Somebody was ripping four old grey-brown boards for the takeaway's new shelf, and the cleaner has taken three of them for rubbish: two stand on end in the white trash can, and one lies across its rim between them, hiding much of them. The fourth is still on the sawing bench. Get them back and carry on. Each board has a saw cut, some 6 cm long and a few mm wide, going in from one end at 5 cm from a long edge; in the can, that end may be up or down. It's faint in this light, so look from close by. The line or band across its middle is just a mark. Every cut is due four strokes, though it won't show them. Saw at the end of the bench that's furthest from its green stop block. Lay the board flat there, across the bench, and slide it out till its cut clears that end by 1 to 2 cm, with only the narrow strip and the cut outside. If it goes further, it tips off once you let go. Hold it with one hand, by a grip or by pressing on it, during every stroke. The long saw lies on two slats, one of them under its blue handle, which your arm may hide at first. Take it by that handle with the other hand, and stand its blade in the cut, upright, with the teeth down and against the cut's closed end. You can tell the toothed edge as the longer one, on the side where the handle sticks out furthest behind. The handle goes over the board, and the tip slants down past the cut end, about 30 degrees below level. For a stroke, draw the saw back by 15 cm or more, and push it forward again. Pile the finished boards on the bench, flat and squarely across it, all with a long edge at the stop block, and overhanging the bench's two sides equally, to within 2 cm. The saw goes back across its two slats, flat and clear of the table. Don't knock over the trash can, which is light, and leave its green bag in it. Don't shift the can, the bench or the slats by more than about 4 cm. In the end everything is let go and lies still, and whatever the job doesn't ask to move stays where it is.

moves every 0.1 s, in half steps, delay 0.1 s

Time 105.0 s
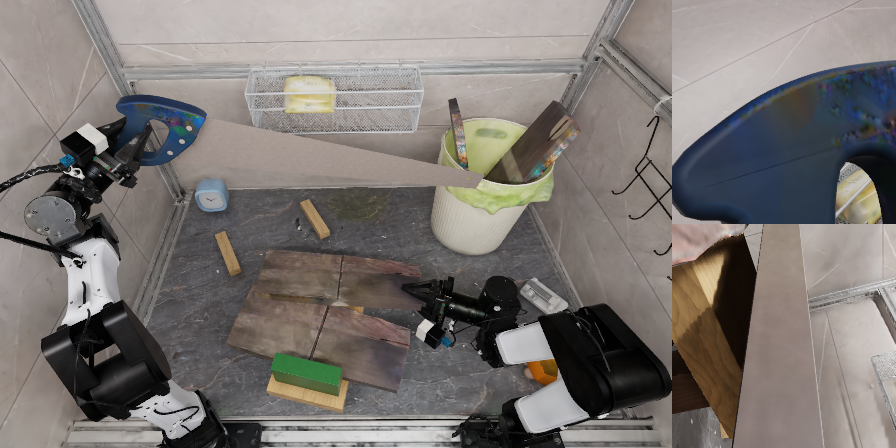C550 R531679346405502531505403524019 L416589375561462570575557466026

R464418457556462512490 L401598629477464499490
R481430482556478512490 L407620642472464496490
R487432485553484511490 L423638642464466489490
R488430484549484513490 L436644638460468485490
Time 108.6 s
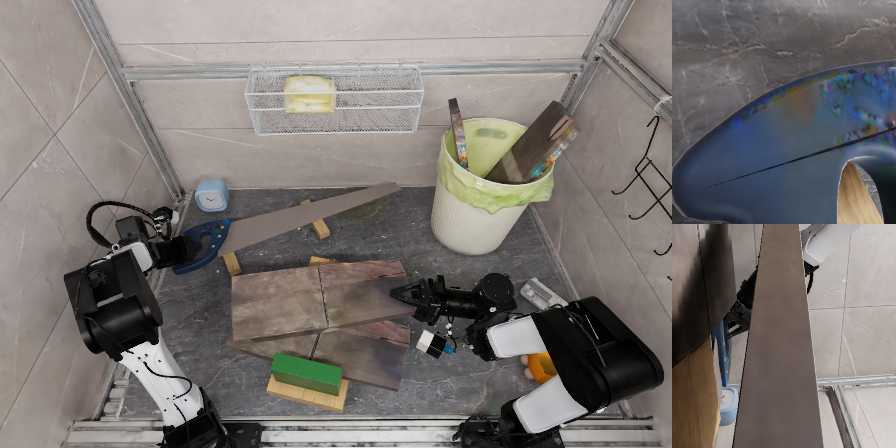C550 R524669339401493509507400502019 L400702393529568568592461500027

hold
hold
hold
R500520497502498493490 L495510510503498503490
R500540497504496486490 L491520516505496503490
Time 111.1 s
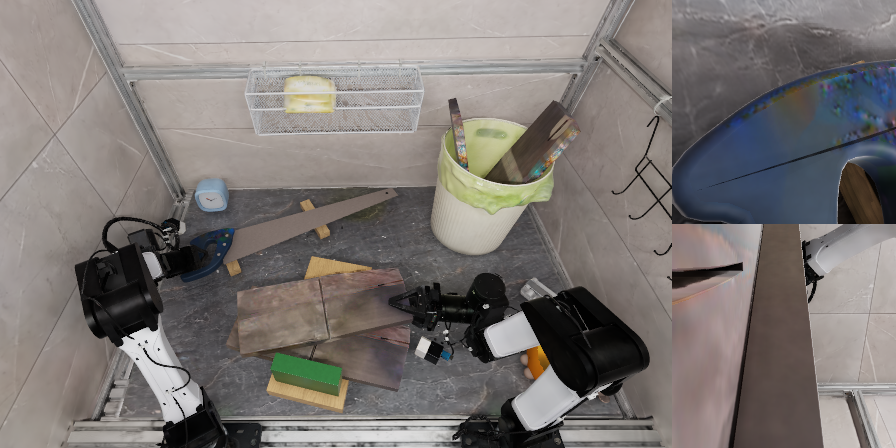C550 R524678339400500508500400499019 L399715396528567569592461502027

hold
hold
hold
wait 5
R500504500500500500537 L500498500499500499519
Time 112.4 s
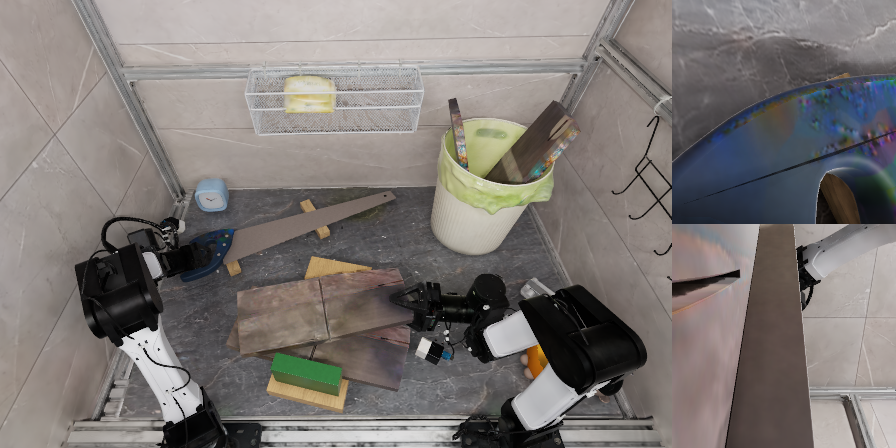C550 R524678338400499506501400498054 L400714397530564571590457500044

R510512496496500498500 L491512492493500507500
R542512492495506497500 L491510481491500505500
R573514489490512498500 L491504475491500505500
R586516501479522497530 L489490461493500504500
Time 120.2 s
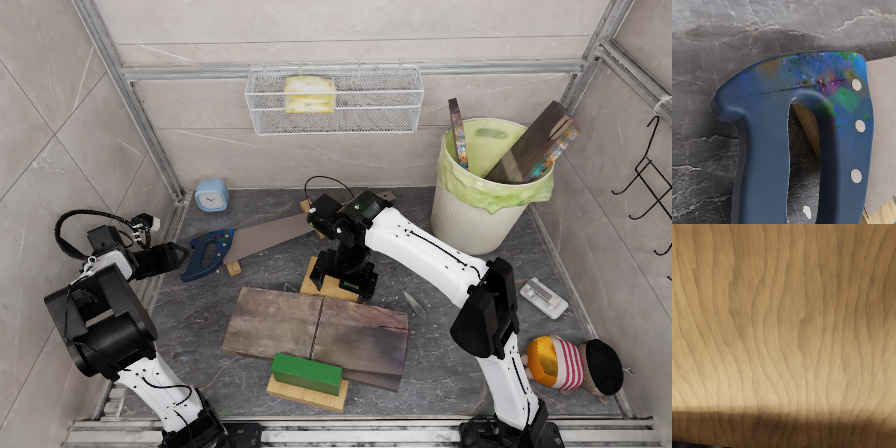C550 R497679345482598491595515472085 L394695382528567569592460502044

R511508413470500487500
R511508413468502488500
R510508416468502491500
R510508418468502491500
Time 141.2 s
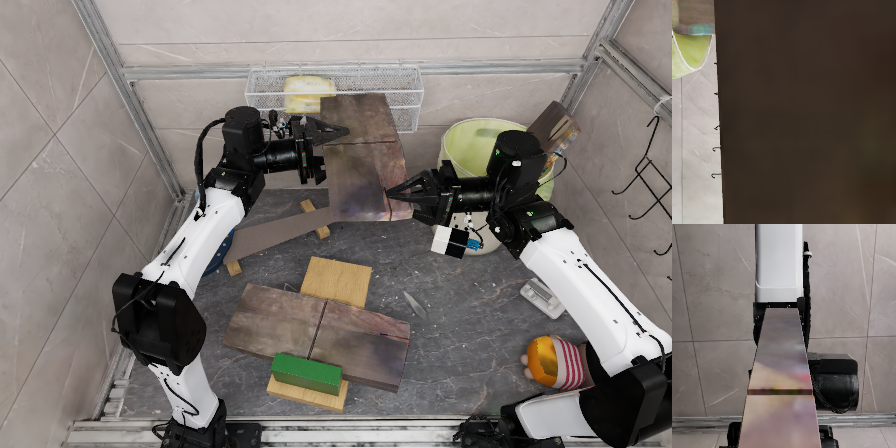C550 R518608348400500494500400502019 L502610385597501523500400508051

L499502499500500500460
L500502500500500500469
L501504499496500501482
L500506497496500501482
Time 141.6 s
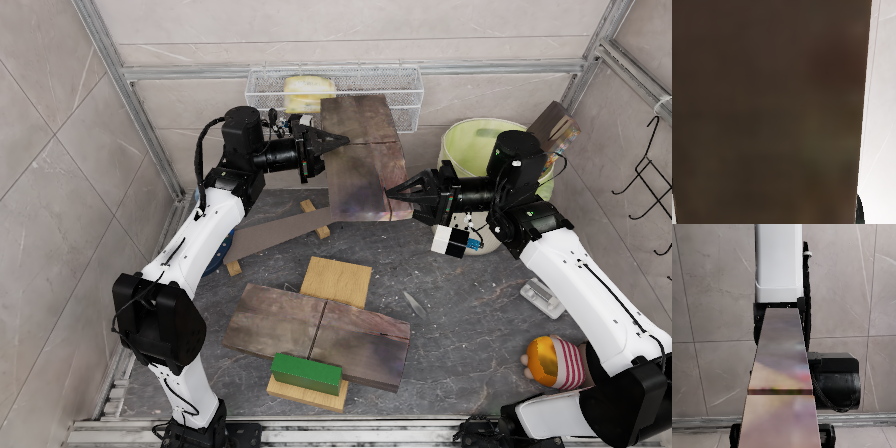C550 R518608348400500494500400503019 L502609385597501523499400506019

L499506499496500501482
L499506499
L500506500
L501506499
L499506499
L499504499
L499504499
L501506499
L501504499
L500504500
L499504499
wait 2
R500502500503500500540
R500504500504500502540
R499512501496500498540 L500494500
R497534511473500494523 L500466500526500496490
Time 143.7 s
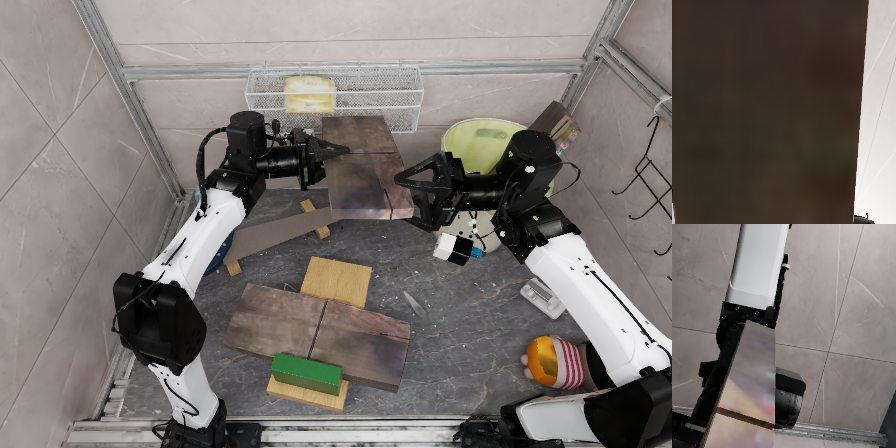C550 R519603345400497494505402480080 L502615385597506523502402519019

R580550530447526491500 L499466499522500494490
R591548536445532493500 L500470497517502495490
R590556559442546495500 L499478496513502496490
R586570578436556498500 L500484494504502496490
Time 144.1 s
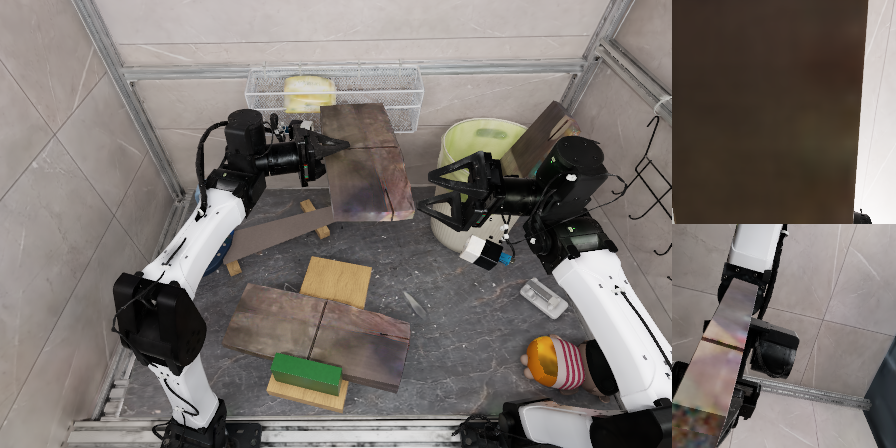C550 R535598345401496511501405470080 L502612386597503524501400508019

R582590607428572503500 L499486499500500497490
R588604628426586507500 L498490504497496497490
R573602615427572509500 L491492514495478497490
R557598594429554510500 L486492523496460496490
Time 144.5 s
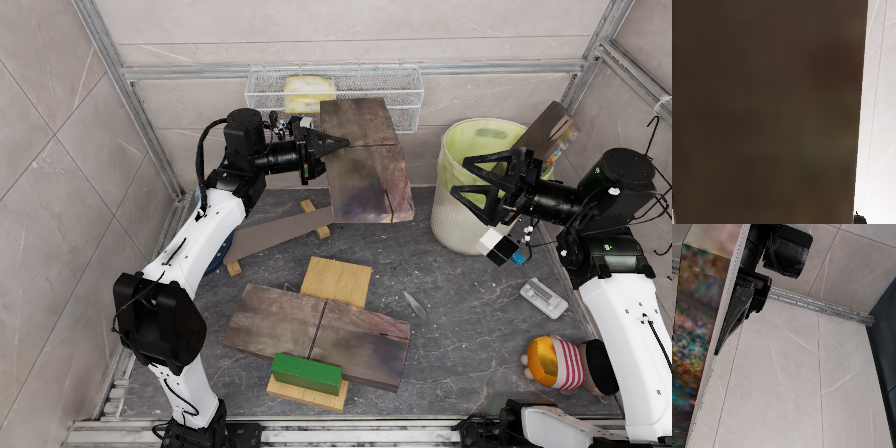C550 R547598353410494544492405470080 L502611386597502525501400505019

R536596573430530512500 L475496523495432497490
R519598558430516514500 L464492511495412497490
R513596550431510516500 L459476491499404496490
R510596547431508516500 L451462482506400495490
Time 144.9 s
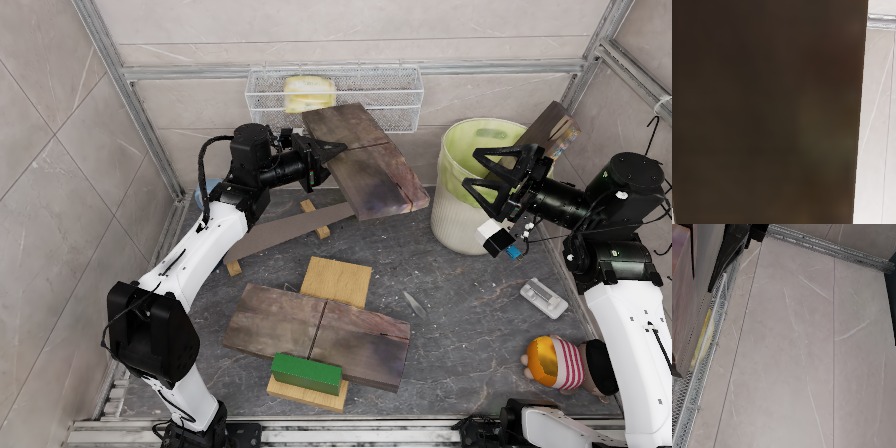C550 R550598356415494552489405471080 L501617390586506551502400509019

R509596546433506515500 L443460481507398493490
R509594546433506515500 L437468487506396492490
R509594546433506515500 L434476489505396490490
R509594546433506515500 L431480486505398490490
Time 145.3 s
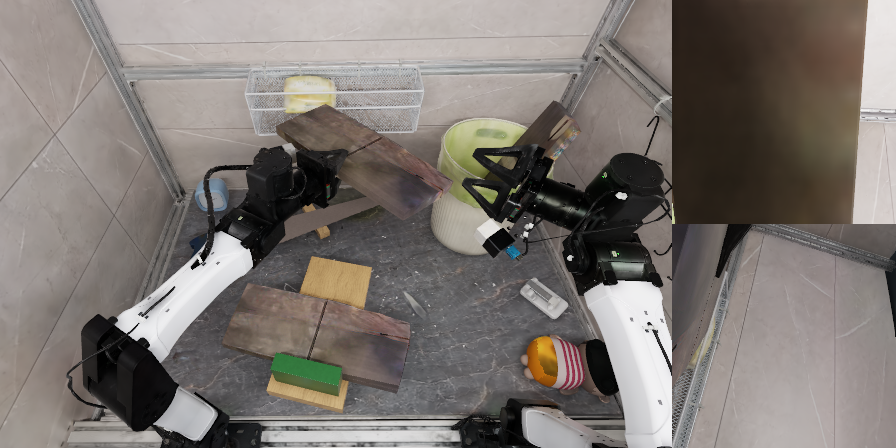C550 R550599356415494553489405472080 L501616385558507581502400507019

R508590542435504515500 L440478481506408489490
R505572530443504514500 L447472477508418488490
R502548511457502512500 L464472481509442486490
R500528500470500508500 L481472488508462485490
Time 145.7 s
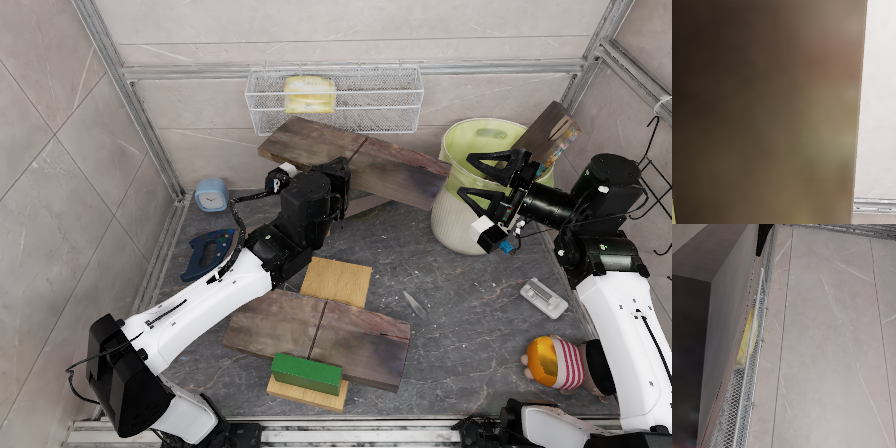C550 R551607362417501556492401490080 L500617381526507596503400507019

R499518496480500505500 L485474498508476485490
R499514496486498502500 L486472499508484485490
R497506497493498501500 L485466498508488485490
L486462496509492484490
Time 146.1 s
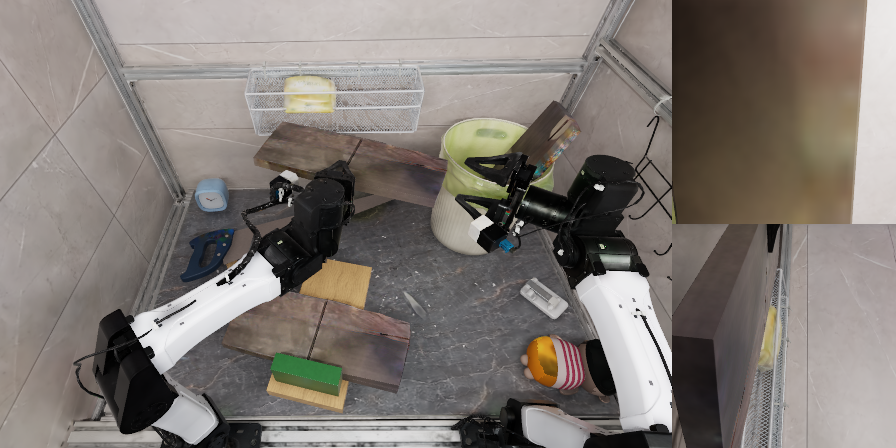C550 R551611362417505556495400502080 L499618381516507598504400506019

R499496499 L489464497508492485490
R499494499 L490464495508494485490
R499494499 L490468495506494486490
R499494499 L493476495505496488490
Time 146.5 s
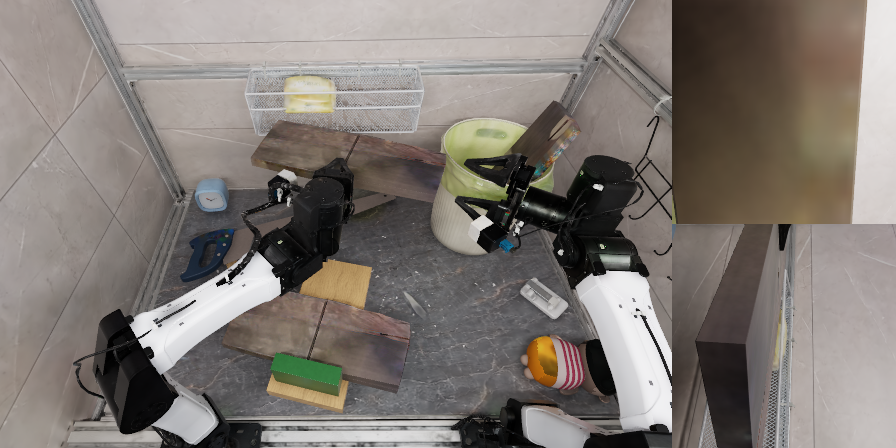C550 R551611362417505556496400502080 L499616381514505599501400505019

R499494499 L495486497502498493490
R499494499 L499494499
R499494499
R499494499
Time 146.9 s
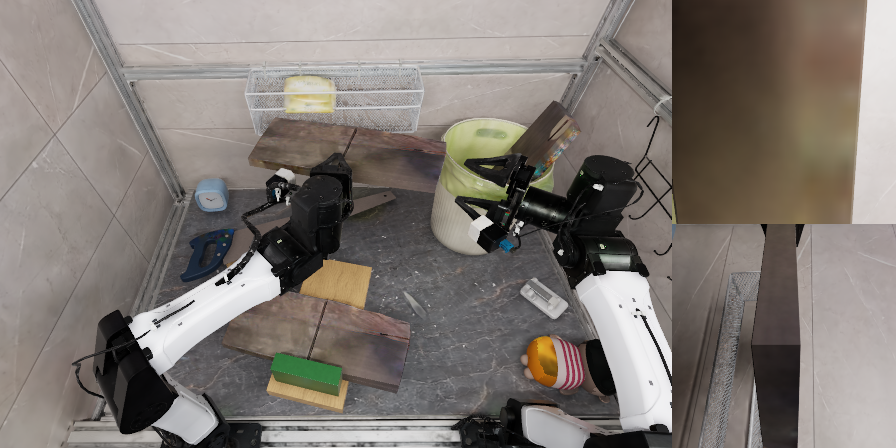C550 R551611362417505556496400502080 L498613380512502599496400502019

R499494499 L501504499
R499494499 L501506499
R500496500 L501506499
L501506499
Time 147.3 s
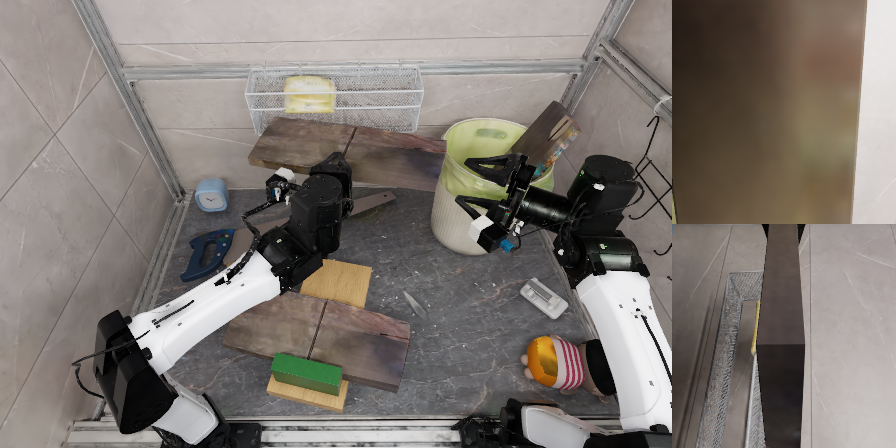C550 R551610362417505556495400501080 L498613380512502599495400502019

L501506499
L501504499
hold
hold
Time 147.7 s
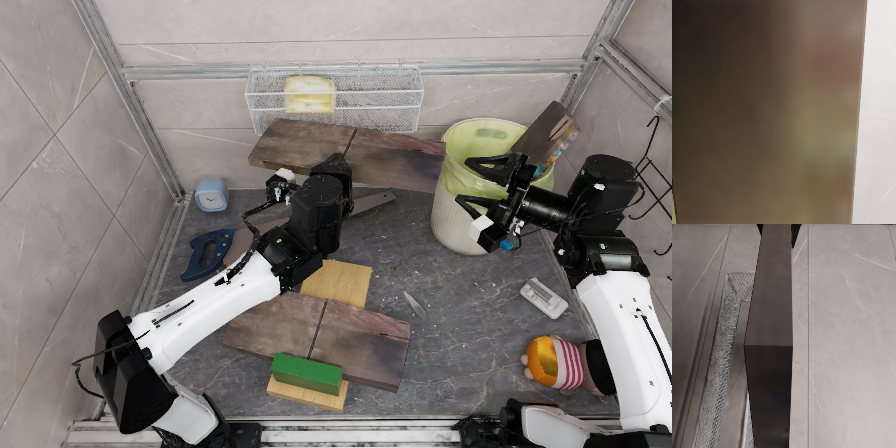C550 R551610362417504556495400501080 L498614380512503599496400503019

hold
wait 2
R488502513501504501500
R474504528501508501500
R460510539500508503500
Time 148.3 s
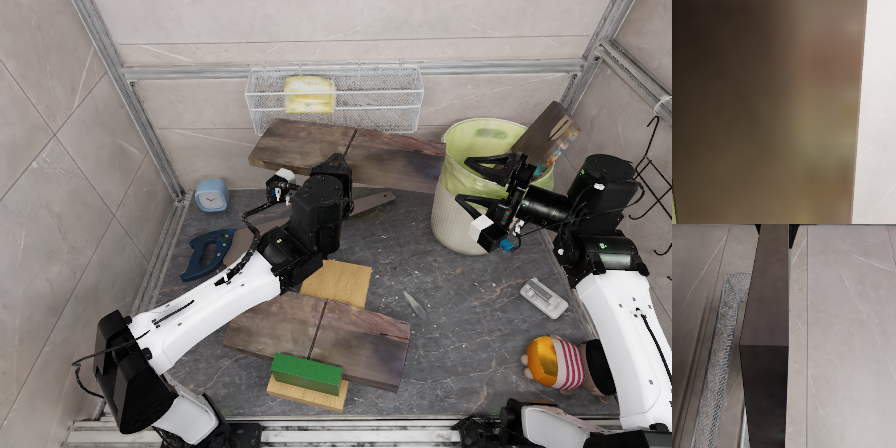C550 R550610363417504555495400499080 L498614380512503599497400503019

R452516545496508504500
R451516547493508504500
R449512545493506504500
R451506536493504504500
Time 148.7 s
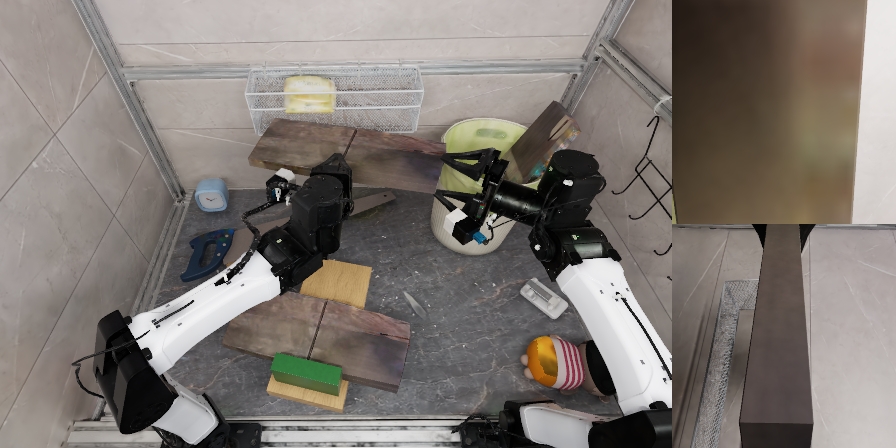C550 R541613368416504554495400501080 L498614380512503599497400503019

R456500529496502504500
R474496516
R488496511
R498494507
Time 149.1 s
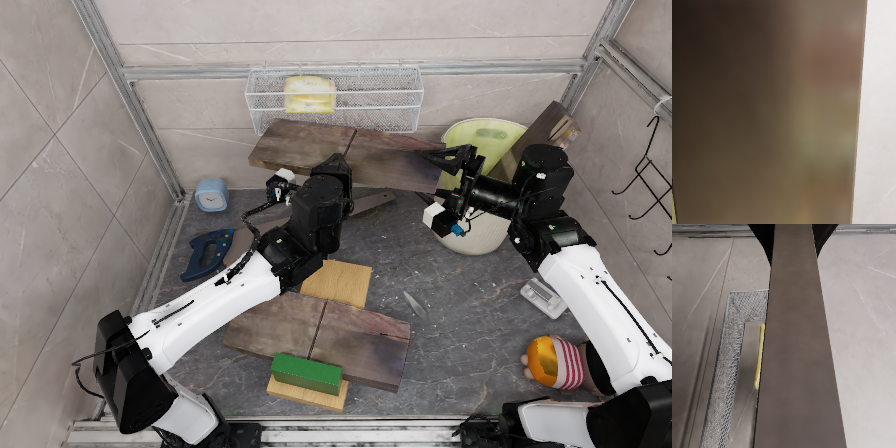C550 R535614372415505553496400503080 L498614380512503599497400503019

R498494504
R497496503
R497498503
hold
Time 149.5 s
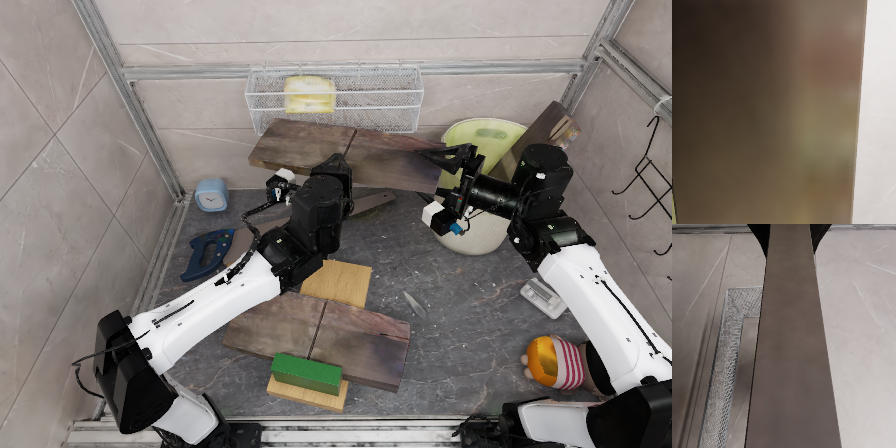C550 R534614372416505554496400503080 L498614380512503599497400503019

hold
hold
hold
hold
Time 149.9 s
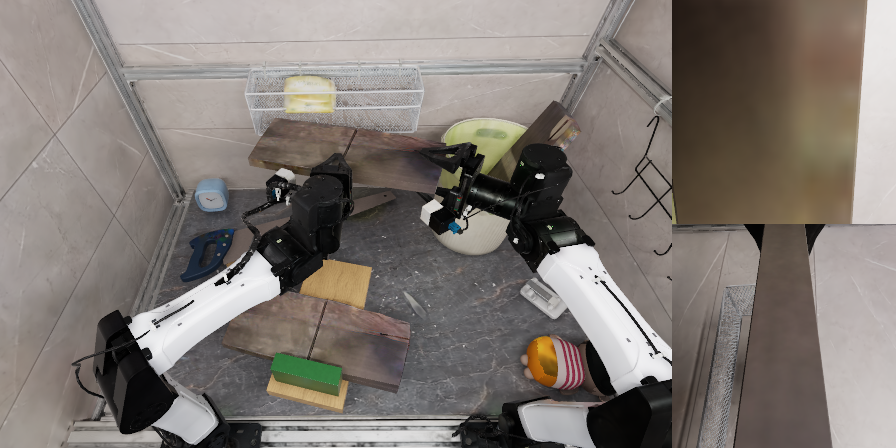C550 R534613372417504555497400504080 L498614380512503599497400503019

hold
R501500499500500500460
R501500499500500500460
R501500499500500500460
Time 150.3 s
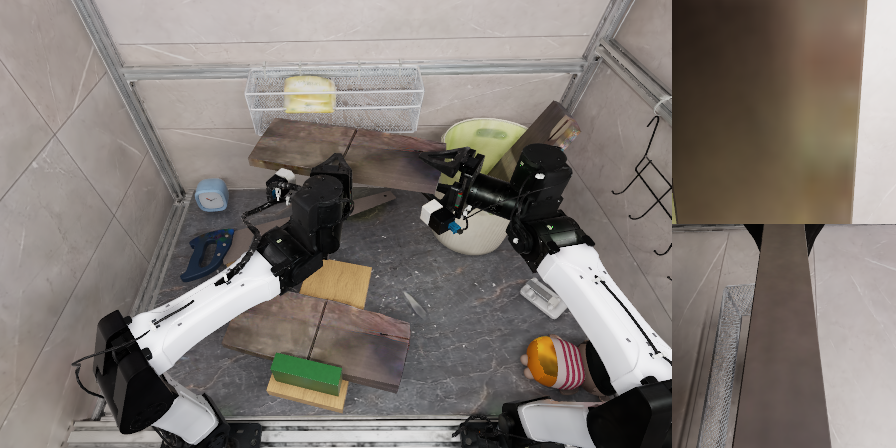C550 R534613372417504555497400504052 L498614380512503599497400503019

R501500499500500500460
R501500499500500500468
R501502499499500499481
R501504499497500500481
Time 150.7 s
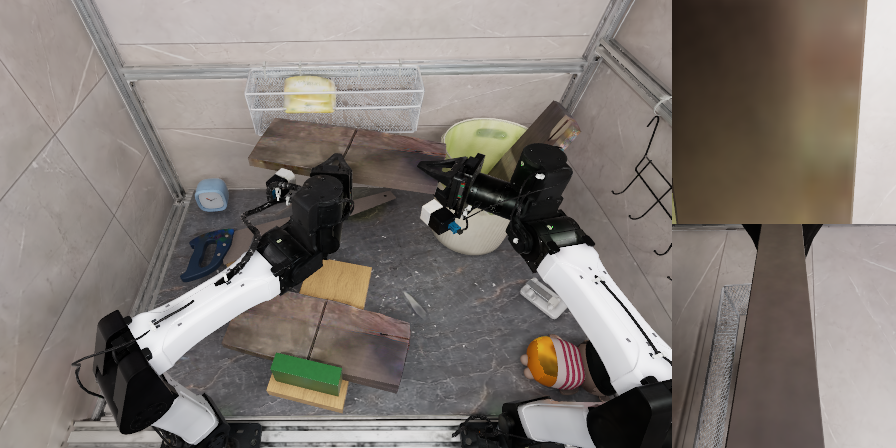C550 R534613372417504555497400503019 L498614380512503599497400503019

R501502499497500500481
R500504500
R500504500
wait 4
L499500499501500499540
L499502499501500499540
L499510501500500500540
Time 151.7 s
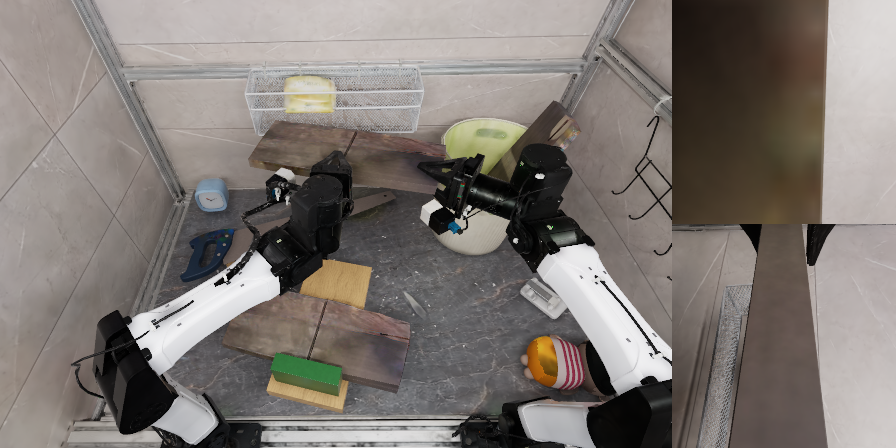C550 R534614372417506555497400505019 L498612380512501599496400502042

R500488500508500500490 L501526504497500503524
R501486501510500499490 L499532501494498505517
R500484500511500501490 L497542500492496509506
R501482501511500501490 L492548473489494512500
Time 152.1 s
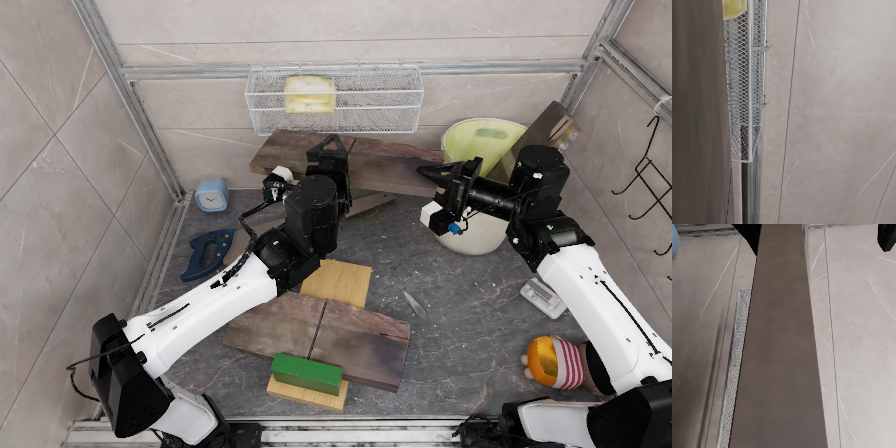C550 R534616372416508554497400509019 L497610379513497599492400498080

R501484501511500501490 L488548444488492513500
R501484504511502501490 L489548419486496515500
R501484504508502500490 L494550412486498518500
R503488506506504500490 L488562430484506527472
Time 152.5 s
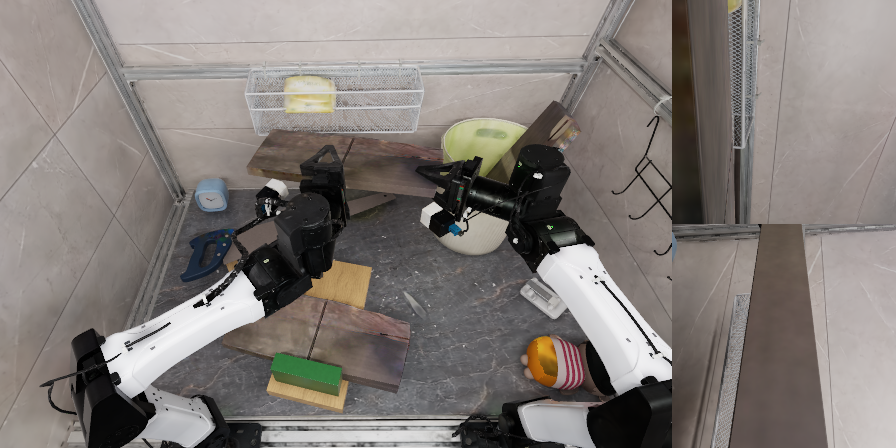C550 R534615371415506553496400506019 L495608368513495599489401497080

R505492506506504500490 L486576451481514536472
R503486500 L460626482474522558485
R499478490508496503490 L450676504467530580500
R497474484508494503490 L441720524459532598500
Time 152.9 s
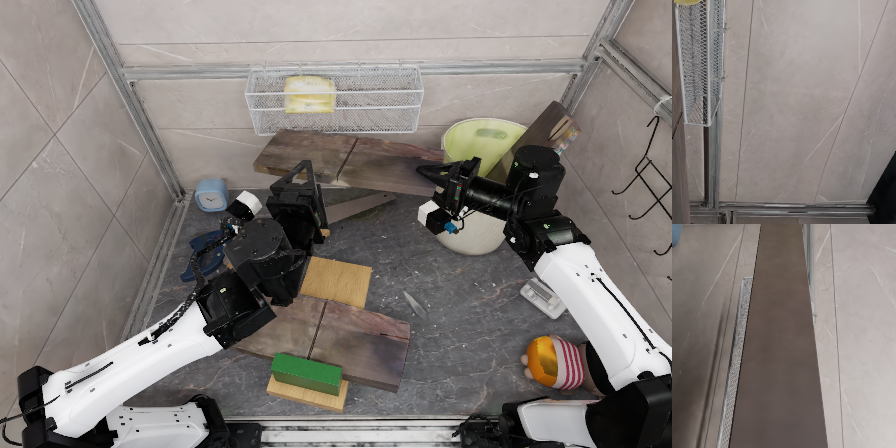C550 R535617374418509557495400508019 L485602356519489598486401491053

R497474484508494503490 L446734527455536602500
R497474484508494503490 L454748533449538605500
R495474486508494503490 L458760540442540603500
R496476487508496503490 L452760543439540597500
